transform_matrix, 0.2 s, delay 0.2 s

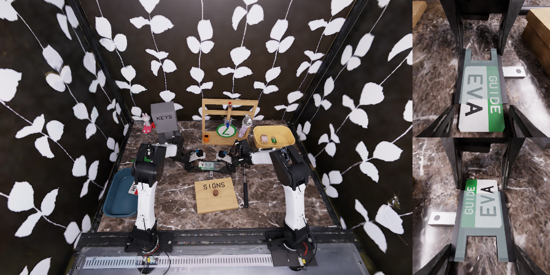R 376 -21 13, 6 82 -57, 100 -7 0, 69. L 382 86 14, -4 -81 -58, -100 5 -1, 69. Camera -131 74 873, 64 -2 -77, -1 -100 1
right matrix: 0.035 0.998 0.057 0.376 0.574 -0.067 0.816 -0.021 0.818 0.004 -0.575 0.013; gripper: 0.069
left matrix: -0.037 -0.999 -0.037 0.382 -0.583 0.052 -0.811 0.086 0.811 -0.009 -0.584 0.014; gripper: 0.069

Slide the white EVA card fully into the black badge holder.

right gripper: 0.058
left matrix: -0.046 -0.998 -0.049 0.382 -0.557 0.067 -0.828 0.110 0.829 -0.011 -0.559 0.013; gripper: 0.070
